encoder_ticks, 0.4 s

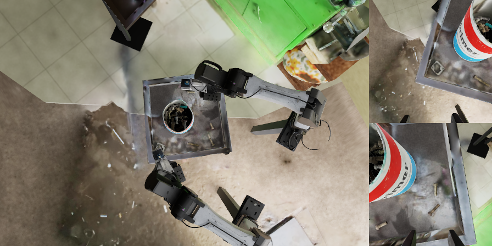R joints 9 103 93 -57 -7 -16, 414 -141 162, 35 18 -92, 44 -90 -1, 35. L joints -3 94 93 -59 12 32, 401 170 224, 47 -24 -85, -61 -79 -11, 42. Camera 377 57 1426, 3 -5 -100, -87 -49 0
2152,3221,3101,1394,1968,1867,35,2008,3122,3103,1375,2188,2417,42

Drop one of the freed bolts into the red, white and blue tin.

2139,3224,2962,1582,1948,1847,35,2011,3129,3103,1319,2193,2412,42
